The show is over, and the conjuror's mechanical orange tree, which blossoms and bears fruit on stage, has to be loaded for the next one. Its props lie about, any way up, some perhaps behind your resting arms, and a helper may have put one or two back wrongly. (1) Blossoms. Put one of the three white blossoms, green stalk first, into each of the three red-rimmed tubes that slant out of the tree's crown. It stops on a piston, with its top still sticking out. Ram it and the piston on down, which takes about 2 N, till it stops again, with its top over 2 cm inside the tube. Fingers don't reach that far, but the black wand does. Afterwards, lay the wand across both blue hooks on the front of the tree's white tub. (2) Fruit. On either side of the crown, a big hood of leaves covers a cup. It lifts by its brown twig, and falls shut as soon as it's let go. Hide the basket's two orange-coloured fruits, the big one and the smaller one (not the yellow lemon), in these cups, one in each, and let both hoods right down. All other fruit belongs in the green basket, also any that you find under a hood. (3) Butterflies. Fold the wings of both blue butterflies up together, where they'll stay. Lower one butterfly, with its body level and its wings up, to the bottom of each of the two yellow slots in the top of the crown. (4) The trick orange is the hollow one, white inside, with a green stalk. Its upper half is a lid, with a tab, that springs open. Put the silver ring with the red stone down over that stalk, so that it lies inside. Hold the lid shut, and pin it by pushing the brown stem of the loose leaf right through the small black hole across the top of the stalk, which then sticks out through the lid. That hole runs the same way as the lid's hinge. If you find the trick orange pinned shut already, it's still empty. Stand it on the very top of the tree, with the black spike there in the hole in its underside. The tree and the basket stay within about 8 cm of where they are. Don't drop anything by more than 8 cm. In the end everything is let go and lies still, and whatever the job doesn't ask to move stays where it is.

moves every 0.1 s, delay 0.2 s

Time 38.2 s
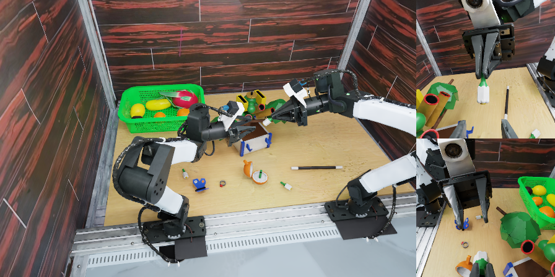C543 R553643426405531492492499600006 L537646421595498530530519406036

R499491496498497502495
R499491496498497502495
R499491496498497502495
R499491496498497502495
R500491497499498501495
R500494498
R500498499
hold
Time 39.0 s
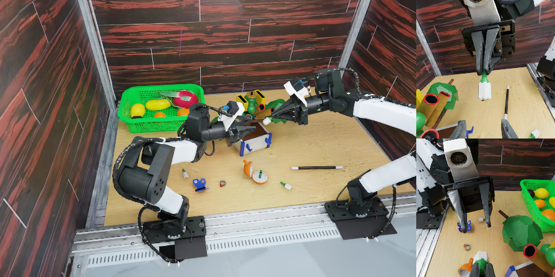C543 R552640425405529490490499599006 L537646421595498530530519406036

hold
L510499502499499501500
L518497504499498502500
L522496507499497503500
L514492510500496502500
